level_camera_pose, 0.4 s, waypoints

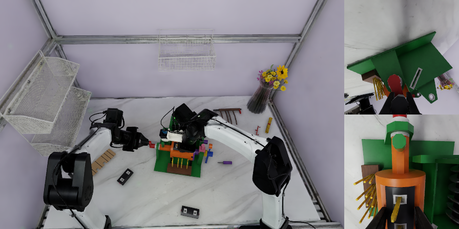R 48 752 446, -23 96 16, 15 -13 98, 35. L -118 764 473, 66 71 25, 13 -44 89, 17. Camera 878, 0 77 64, 100 0 0
R512688362477596516515487598035 L470691368566571525513456589017

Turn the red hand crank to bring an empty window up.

R512686362477596517515486598050 L470691368566571525513456589000
